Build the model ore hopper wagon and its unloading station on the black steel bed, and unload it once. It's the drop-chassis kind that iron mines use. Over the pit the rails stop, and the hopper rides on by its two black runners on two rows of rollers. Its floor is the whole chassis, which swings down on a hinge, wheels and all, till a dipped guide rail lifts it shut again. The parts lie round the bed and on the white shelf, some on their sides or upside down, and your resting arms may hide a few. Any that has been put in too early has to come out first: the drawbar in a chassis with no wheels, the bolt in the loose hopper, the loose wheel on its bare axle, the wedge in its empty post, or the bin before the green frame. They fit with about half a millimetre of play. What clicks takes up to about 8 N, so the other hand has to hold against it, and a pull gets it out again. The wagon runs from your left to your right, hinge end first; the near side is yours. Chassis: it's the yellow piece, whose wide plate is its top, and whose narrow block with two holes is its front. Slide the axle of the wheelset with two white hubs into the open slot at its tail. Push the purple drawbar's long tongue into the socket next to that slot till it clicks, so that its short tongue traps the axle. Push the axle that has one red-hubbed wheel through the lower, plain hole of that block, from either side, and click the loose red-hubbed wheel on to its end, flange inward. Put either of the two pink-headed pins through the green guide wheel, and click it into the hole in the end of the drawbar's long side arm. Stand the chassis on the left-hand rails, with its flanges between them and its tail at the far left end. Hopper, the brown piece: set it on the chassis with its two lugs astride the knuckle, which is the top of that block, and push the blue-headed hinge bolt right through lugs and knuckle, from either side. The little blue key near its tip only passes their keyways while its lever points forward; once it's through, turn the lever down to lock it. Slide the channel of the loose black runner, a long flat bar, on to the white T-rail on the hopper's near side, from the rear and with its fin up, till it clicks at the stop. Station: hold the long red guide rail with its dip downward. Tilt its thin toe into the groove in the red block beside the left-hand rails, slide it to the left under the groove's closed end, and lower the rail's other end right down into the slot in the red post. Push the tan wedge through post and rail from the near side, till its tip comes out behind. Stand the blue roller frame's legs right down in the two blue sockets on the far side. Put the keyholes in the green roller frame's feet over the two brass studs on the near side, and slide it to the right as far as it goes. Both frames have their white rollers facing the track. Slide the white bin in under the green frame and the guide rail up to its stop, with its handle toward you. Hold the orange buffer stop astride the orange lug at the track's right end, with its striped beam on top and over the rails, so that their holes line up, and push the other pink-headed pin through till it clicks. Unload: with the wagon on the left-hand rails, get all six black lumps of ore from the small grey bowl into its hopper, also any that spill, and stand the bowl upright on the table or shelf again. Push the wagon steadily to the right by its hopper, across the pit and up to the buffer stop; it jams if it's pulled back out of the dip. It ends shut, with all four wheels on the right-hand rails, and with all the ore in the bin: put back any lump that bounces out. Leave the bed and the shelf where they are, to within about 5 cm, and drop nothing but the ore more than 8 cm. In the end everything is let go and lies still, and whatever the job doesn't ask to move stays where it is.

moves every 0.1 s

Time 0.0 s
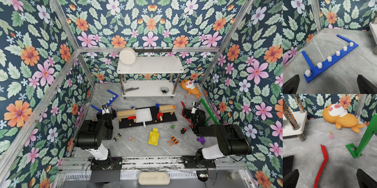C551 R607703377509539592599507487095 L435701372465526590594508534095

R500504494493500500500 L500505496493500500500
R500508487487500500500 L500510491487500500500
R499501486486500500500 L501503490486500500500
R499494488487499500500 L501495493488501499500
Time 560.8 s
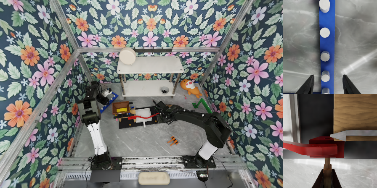C551 R546711354493596528599502515011 L429715397518597519584495446048

R504501483495498499490
R503500484495498499490
R503500486496499500490
R502500490496499500490
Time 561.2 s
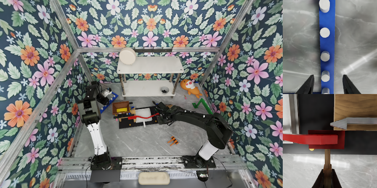C551 R547711351494596526599502516011 L429715397518597519584495446048

R501501494
R499500498
R498500501
R498499502
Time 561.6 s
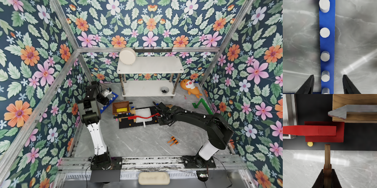C551 R548711349494597523599502516011 L429715397518597519584495446048

R498499503
R498499503
R498499503
R499499503
R499499503
R498499503
R498499502
R496498506503493501490
R495497510506486502490
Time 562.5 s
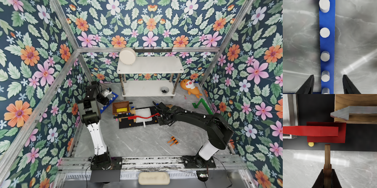C551 R547711350493597524598502519011 L429715397518597519584495446048

R496497510506483502490
R499498507505483501490
R505500502504487500490
R507501501503490499490
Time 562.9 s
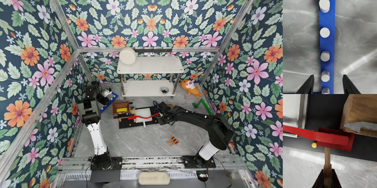C551 R547711351489596526595502533011 L429715397518597519584495446048

R506501503503494500490
R504501504502496500490
R502501505
R502500506
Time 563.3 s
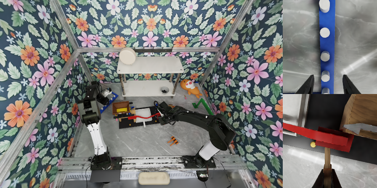C551 R548711351488596525593502537011 L429715397518597519584495446048

R501500506
R501500506
R503500506
R504500507
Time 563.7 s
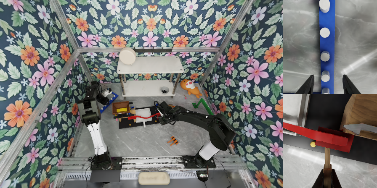C551 R548711352488596525593502537011 L429715397518597519584495446048

R505500507
R507500507
R507500507
R506500507503502500490
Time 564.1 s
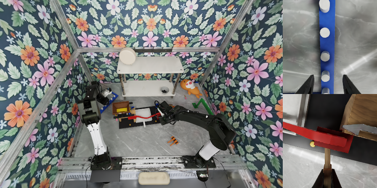C551 R548711352487596524592503538011 L429715397518597519584495446048

R504500506503504499490
R503500505503506499490
R502499506503507499490
R501499506503508499490
